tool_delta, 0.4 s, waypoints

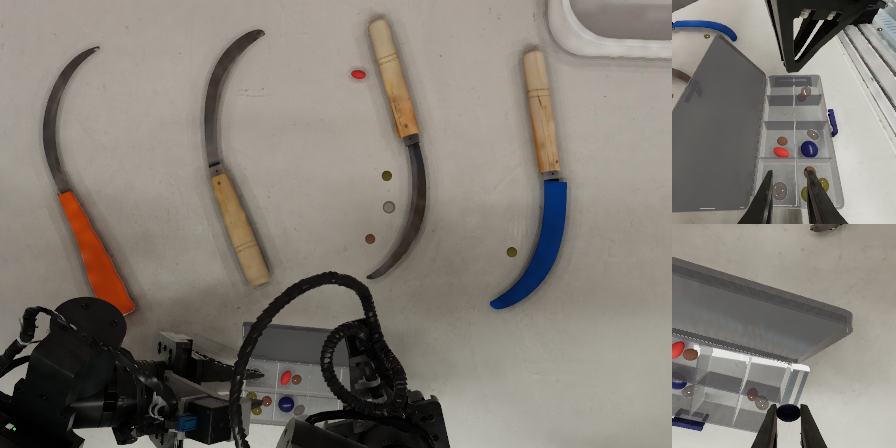R 63 631 -135, -1 98 22, 97 -4 23, 15. L -64 643 -121, 88 47 -6, -8 3 -100, 24. Camera 676, 3 100 7, 100 -4 0

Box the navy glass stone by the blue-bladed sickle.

R515490498501509507494 L498501500500499499501
